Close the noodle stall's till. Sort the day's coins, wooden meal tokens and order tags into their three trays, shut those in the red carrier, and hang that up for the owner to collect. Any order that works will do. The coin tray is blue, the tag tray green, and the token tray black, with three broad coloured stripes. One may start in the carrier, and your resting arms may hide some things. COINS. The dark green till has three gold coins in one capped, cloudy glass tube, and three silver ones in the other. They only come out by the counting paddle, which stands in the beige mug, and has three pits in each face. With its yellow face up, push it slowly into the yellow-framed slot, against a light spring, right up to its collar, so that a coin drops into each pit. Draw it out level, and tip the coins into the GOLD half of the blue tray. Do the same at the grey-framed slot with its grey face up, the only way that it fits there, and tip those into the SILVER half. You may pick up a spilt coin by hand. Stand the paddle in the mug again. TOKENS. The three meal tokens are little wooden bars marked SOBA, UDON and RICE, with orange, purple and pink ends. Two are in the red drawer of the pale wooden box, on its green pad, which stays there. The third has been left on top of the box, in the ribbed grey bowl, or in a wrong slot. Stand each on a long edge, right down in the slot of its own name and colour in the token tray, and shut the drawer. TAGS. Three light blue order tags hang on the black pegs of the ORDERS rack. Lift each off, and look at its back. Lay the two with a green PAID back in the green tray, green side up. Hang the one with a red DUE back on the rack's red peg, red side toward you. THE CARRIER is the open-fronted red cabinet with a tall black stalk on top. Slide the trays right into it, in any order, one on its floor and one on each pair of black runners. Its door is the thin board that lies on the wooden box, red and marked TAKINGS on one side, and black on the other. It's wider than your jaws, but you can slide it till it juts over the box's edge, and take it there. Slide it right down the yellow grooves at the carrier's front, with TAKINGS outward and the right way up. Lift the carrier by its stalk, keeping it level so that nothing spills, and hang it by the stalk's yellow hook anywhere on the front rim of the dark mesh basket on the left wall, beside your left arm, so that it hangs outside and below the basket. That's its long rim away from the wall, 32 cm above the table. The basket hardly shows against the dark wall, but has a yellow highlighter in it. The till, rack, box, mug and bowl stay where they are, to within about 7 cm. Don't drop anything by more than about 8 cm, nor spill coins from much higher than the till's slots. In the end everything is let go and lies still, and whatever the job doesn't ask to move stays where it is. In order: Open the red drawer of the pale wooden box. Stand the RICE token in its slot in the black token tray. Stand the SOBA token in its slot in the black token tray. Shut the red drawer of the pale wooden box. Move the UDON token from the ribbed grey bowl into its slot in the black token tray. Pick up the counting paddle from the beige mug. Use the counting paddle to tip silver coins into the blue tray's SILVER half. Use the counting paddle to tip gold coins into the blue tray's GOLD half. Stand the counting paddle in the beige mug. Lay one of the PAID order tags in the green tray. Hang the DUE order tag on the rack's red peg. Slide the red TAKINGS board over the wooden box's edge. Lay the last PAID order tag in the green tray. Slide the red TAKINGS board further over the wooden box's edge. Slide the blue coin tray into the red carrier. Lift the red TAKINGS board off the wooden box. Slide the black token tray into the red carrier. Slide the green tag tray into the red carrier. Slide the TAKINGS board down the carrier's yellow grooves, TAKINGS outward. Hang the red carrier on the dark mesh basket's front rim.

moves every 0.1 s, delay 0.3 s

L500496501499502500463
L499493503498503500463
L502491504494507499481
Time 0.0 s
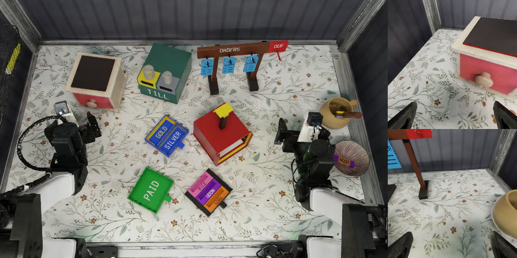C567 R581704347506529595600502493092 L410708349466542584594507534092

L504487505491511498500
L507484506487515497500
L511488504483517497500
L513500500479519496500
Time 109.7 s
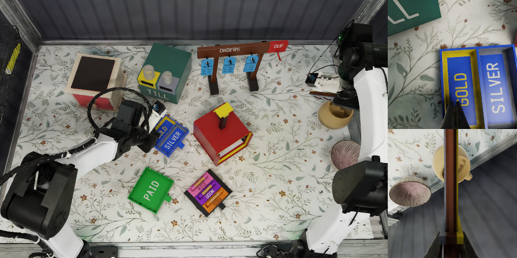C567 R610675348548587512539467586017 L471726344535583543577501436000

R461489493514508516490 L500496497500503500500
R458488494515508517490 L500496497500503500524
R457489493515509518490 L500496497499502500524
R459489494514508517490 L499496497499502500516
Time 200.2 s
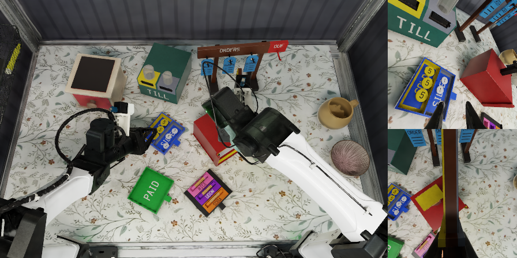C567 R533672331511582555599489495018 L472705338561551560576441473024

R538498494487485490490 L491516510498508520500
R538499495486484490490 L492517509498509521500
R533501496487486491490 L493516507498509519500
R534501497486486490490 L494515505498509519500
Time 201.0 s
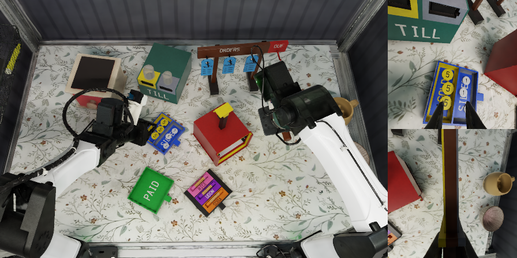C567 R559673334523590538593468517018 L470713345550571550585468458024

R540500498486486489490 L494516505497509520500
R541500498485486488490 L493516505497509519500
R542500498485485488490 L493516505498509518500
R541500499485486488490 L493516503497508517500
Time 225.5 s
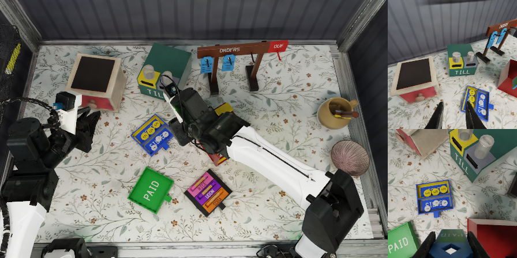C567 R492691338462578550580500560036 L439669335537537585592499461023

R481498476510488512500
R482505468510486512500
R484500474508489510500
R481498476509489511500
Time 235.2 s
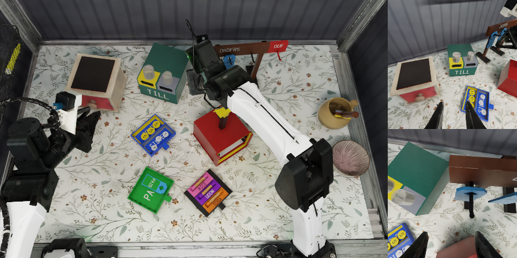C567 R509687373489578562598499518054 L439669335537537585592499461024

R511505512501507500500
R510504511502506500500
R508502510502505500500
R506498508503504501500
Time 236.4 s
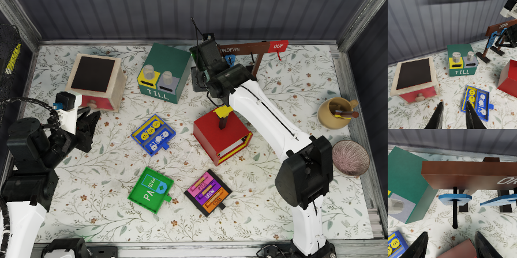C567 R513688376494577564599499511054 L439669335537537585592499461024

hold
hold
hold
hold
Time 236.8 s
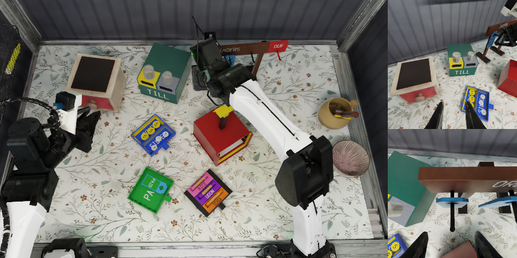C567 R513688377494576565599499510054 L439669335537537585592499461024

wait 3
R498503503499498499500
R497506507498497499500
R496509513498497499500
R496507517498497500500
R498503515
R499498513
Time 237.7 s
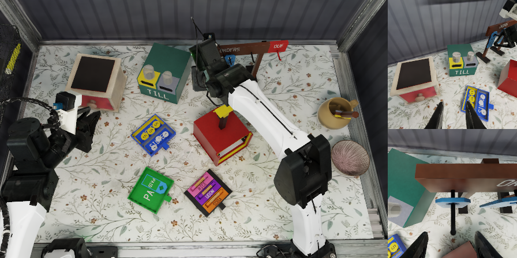C567 R512690378495577564599499510054 L439669335537537585592499461024

R499496510500498500500
R498496509
R499498508500499500500
R500498509
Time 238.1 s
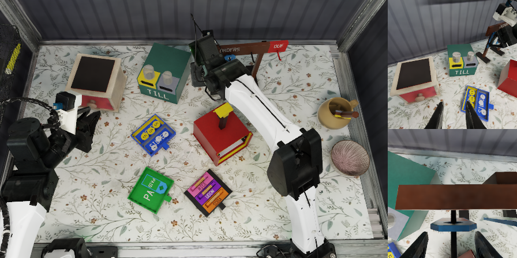C567 R512693383495577563599499510054 L439669335537537585592499461024

R501498509
R502496509500500500500
R502496505
R501497502
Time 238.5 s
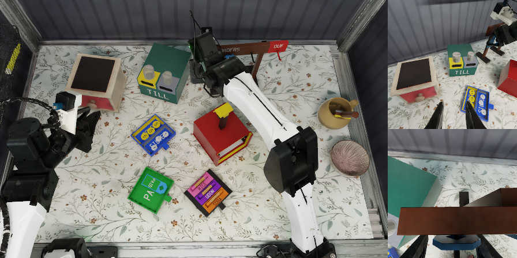C567 R511693386494577564600499510054 L439669335537537585592499461024

R501497501
R501497501
R501497501
R501497501
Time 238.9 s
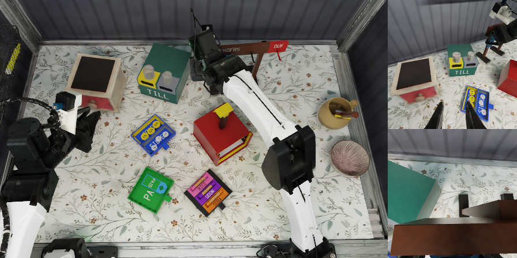C567 R511693387495576564600499509054 L439669335537537585592499461024

R501497501
hold
hold
hold
R498501499
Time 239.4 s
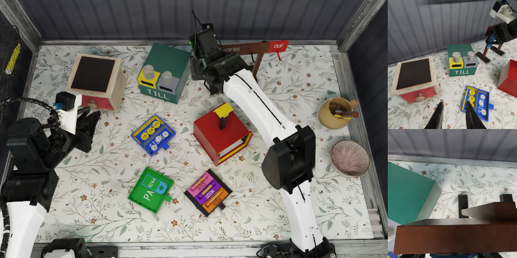C567 R512692388495576564600499509054 L439669335537537585592499461024

hold
hold
hold
hold
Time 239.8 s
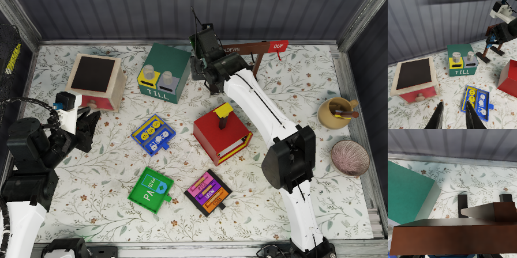C567 R512692388495577564600499509054 L439669335537537585592499461024

R499499500500500500495
R499500500500500500495
R500500500500500500494
R500501499500500500494
R500501499500500500494
R500501499500500500494
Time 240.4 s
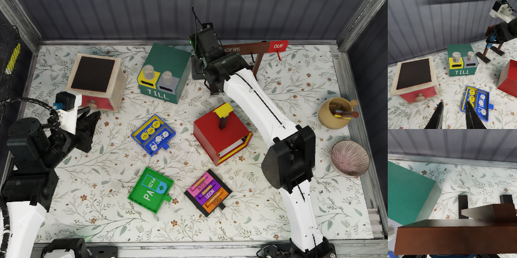C567 R512692388494577564600499510049 L439669335537537585592499461024

R500501499500500500494
R500501499500500500494
R500501499500500500494
R500500500500500500494
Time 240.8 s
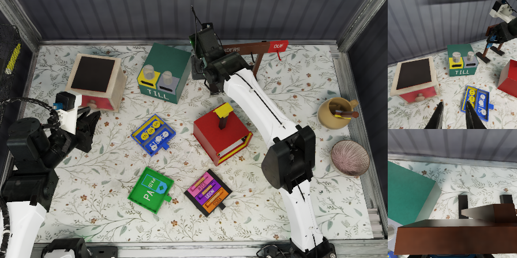C567 R512692388494577564600499510041 L439669335537537585592499461024

R500500500500500500494
R500500500500500500495
R500500500500500500495
R498494495501500501507
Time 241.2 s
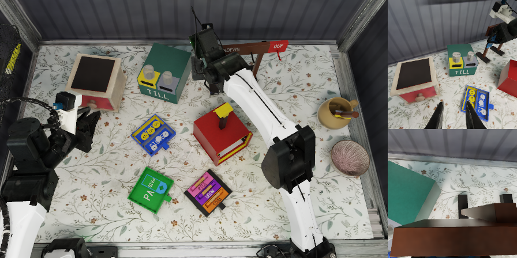C567 R512692388495577564600499509036 L439669335537537585592499461024

R495489491
R496488488502501501500
R497486486503501501500
R498487481
R498487480501501501500
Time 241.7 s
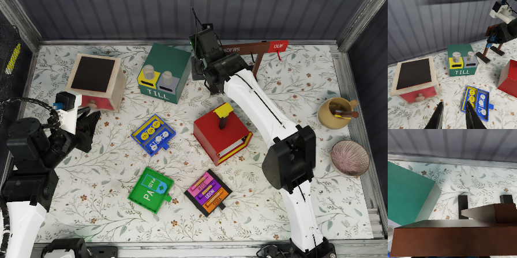C567 R512692388495576565600499509036 L439669335537537585592499461024

R498485481
R499484483500501501500
R499483482
R500482481499500501500
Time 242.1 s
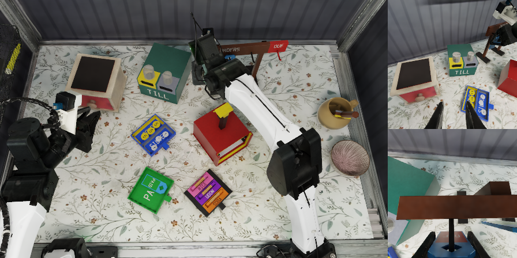C567 R512692384496576565600498509036 L439669335537537585592499461024

R501480477
R501478475
R501475474
R502469478501501503500
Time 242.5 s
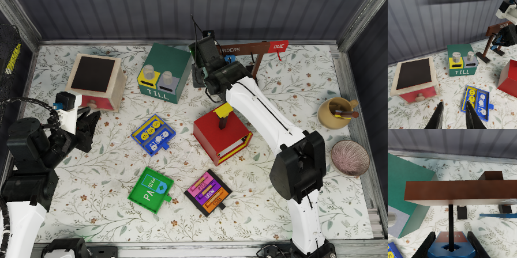C567 R513691381496576565600497509036 L439669335537537585592499461024

R504473487502502503500
R505479495502502503500
R506487500
R505489501501501502500
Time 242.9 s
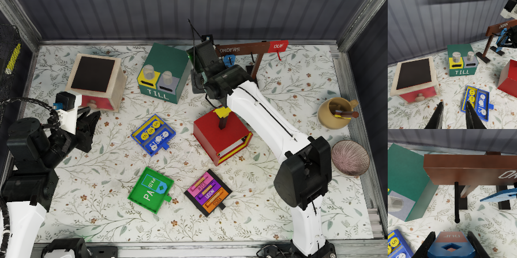C567 R512688375496577563599497511036 L439669335537537585592499461024

R503489500
R504489500
R504489500
R504489500
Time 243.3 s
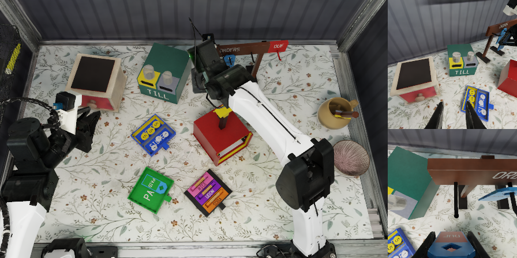C567 R512686374495577563599498511036 L439669335537537585592499461024

R503489500
R502489499
R501490499
R500490499
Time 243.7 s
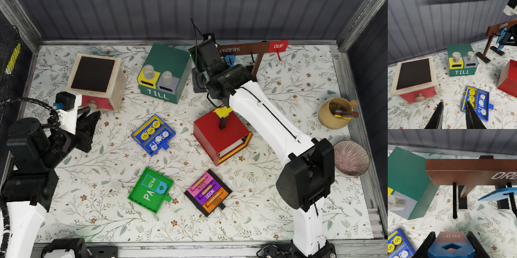C567 R513687374495577563599498511036 L439669335537537585592499461024

R500493500
R500497501
hold
hold
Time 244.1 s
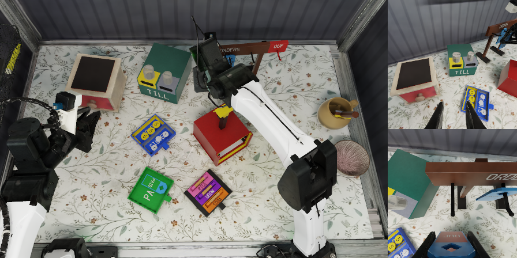C567 R513685374494577564599499510036 L439669335537537585592499461024

hold
R500494501499500503500 L504500498503501503530
R500489501498500505500 L509500496505502505530
R497486493494499509500 L515499492510502508516
R495489484489497512500 L521498489515503511500
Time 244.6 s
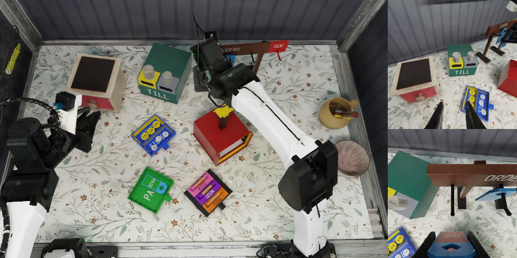C567 R513684374494577564599499510036 L439669335537537585592499461031

R491492473484494514500 L524497486520502513500
R488491465481492516500 L524494487523501515500
R486487461480491518500 L524491487525500515500
R485484459480491519500 L522488488526498515500
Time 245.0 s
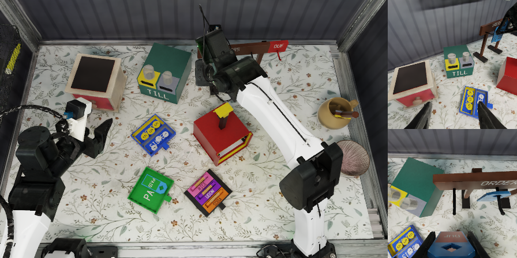C567 R513678374488577562599507510036 L444669332538534586590506458053

R485485459479491519500 L521488489527497515500
R484486459479490519500 L519487489528497515500
R484487458478490518500 L519490490527497515500
R484487457478490519500 L521492490526497516500
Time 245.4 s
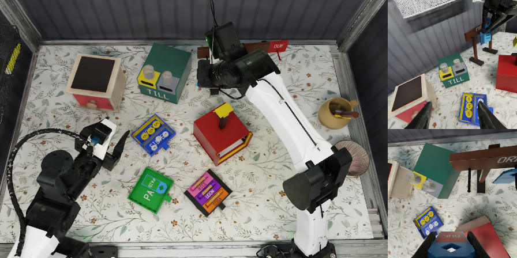C567 R509673364469583546595528514036 L456670325541519589584530454053

R484485457478490519500 L522490489527497515500
R484485457478490519500 L522487488528497514500
R484487457477490519500 L520487487528497514500
R484488456477490519500 L520483485529497513500
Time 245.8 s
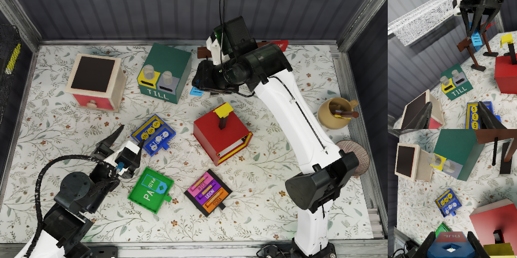C567 R506669356453583530588545514036 L465670320543506590577550459053

R484486456477490520500 L520481483529498512500
R484486457477490520500 L521478481530499510500
R484487461479490518500 L518475484528499508500
R485490467482491515500 L515473487525499505500
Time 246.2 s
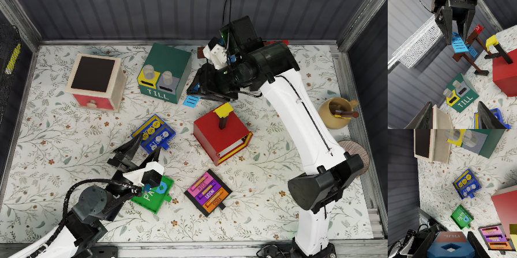C567 R502663344435575509576564509036 L476672315548493587562573472053

R487492472485492512500 L511472489521499502500
R490495477488493509500 L507476491517499500500
R492497480491494507500 L504479498512498499500
R494500482492495505500 L502482503508498498500
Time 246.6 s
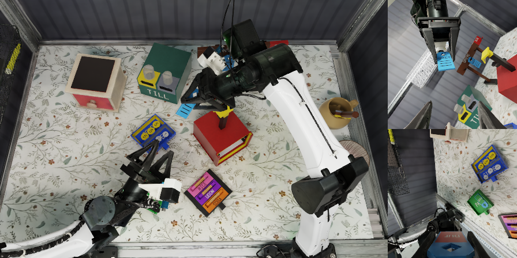C567 R498659336424565494565576503036 L484669311552481583553584486053

R495501484493496504500 L502484506506499497500
R494501486493496504500 L502487508504499498500
R494501487494496503500 L502491507503499499500
R494502489495496503500 L503491506
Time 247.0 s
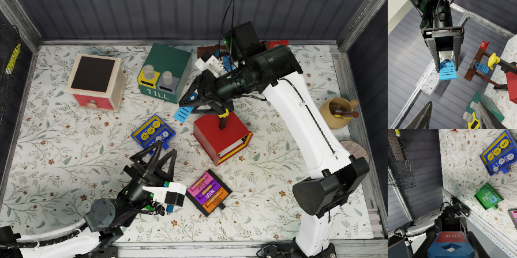C567 R497657332421559488560580500036 L487666310553472580551586496053

R495503490496496502500 L505493506501501498500
R495504490496497502500 L504494506
R496504491496497502500 L503496504
R496504491496497502500 L502496502
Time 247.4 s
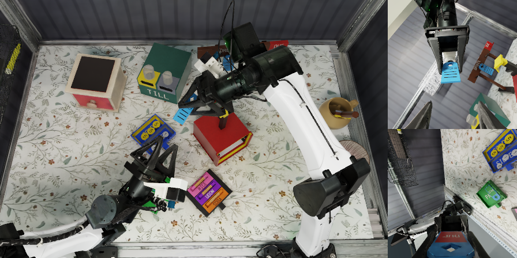C567 R496656331419557486558581498036 L487663313551470580552585499053

R496502494497497502500 L502498501
R497501496 L502497502
R499501498 L502497502
R499503499 L502498501
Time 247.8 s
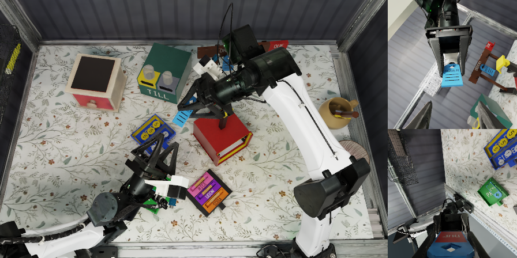C567 R496657329419557483558582497036 L488662313551469580552585499053

R500503500 L501499500
R500503500
R500503501
R500503501
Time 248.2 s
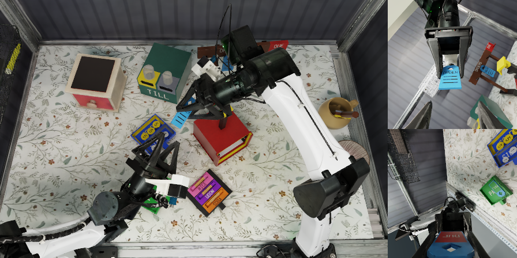C567 R495657328418555481556583497036 L488662314551469580553585499053

R500502501
R500502501
R500502501
R500502501
